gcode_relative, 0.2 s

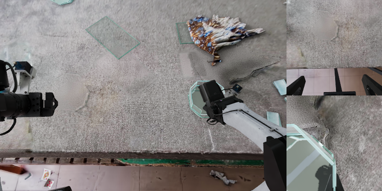R 362 -270 61, 40 -37 -84, -70 -72 -1, 4. L 273 352 305, 45 -1 -89, 1 -100 1, 95. Camera 5 2 867, 47 5 -88, 2 -100 -5

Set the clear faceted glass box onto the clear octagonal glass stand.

T1 G91 G1 X-1.3 Y0.0 Z0.8 A0.0 B0.4 C0.0 S44.9
T2 G91 G1 X1.0 Y-16.9 Z-6.9 A2.1 B-1.3 C-1.9 S65.7
